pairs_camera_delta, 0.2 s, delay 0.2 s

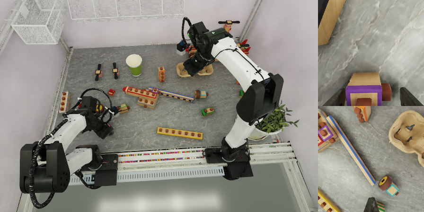R 142 -158 804, -19 27 95, 76 -57 31, 0. L -261 115 880, 20 31 93, 71 61 -35, 65. Camera 844, -2 -47 -88

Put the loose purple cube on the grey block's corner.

R: position x=+0 y=+0 z=+0 | L: position x=+0 y=-4 z=+2 rotation rx=+0.8 ry=-0.3 rz=-0.4 grip=+1
